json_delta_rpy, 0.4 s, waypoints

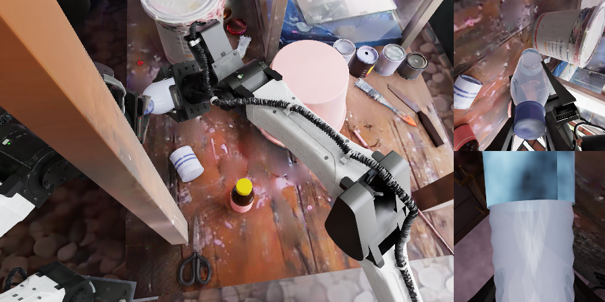R 398 189 159, 15 78 -61, -71 -35 -62, 59. L 325 197 229, 71 -19 -68, 67 -8 73, 31. Camera 51 18 718, 39 5 -92, 12 -99 0

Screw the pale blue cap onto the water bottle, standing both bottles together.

{"right": {"position": {"x": -18.5, "y": 11.6, "z": 24.2}, "rotation": {"roll": 3.3, "pitch": -0.5, "yaw": 3.6}, "grip": 0.20}, "left": {"position": {"x": 1.3, "y": -0.2, "z": -16.7}, "rotation": {"roll": 24.3, "pitch": 1.1, "yaw": -21.9}, "grip": 0.00}}
